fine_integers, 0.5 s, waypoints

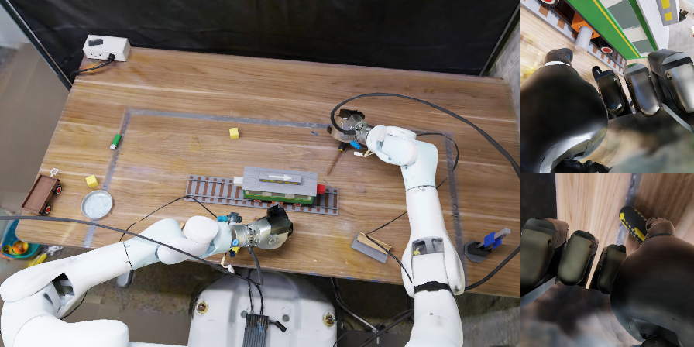R 721 -209 38, 31 -18 -93, -57 -82 -4, 41, tips 33 -132 245, 35 -184 246, 32 -137 144, 51 -142 133, 63 -144 118. L 424 -7 46, 77 -8 -63, -2 -100 10, 33, tips -43 144 235, -43 188 236, -17 148 143, 1 156 132, 19 161 122. Camera 32 1 1135, 43 4 -90, 9 -100 0
72123,-20867,3805,28757,-9134,5511,4077,3270,-13200,24530,3518,-18427,24576,3158,-13739,14355,5089,-14158,13258,6261,-14383,11842,42377,-693,4587,27550,324,12967,3324,-4260,14437,23505,-4321,18793,23554,-1709,14822,14311,72,15590,13213,1869,16065,12211

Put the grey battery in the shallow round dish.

72032,-20978,5031,28719,-9155,5504,4349,3289,-13251,24517,3533,-18365,24561,3157,-13739,14355,5089,-14158,13257,6261,-14383,11842,44983,-740,3702,27460,154,13227,3186,-4264,14430,23507,-4331,18823,23560,-1709,14823,14311,70,15593,13209,1869,16065,12211
